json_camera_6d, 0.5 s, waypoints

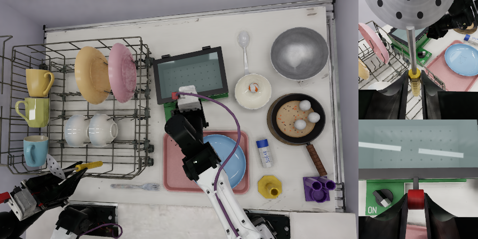R 44 -41 763, 0 -75 66, 97 -15 -18, 22. L -252 123 596, 71 -70 5, 70 69 -19, 16. Camera 876, -19 -8 -98
{"right": {"position": [0.044, -0.041, 0.763], "rotation": [-0.235, -0.642, -0.730, 0.972, -0.155, -0.176], "gripper": 0.022}, "left": {"position": [-0.252, 0.123, 0.596], "rotation": [-0.097, -0.167, -0.981, 0.699, 0.691, -0.186], "gripper": 0.016}}

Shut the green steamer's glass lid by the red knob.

{"right": {"position": [0.047, -0.040, 0.775], "rotation": [-0.235, -0.635, -0.736, 0.972, -0.155, -0.178], "gripper": 0.000}, "left": {"position": [-0.252, 0.123, 0.596], "rotation": [-0.097, -0.167, -0.981, 0.699, 0.690, -0.187], "gripper": 0.000}}
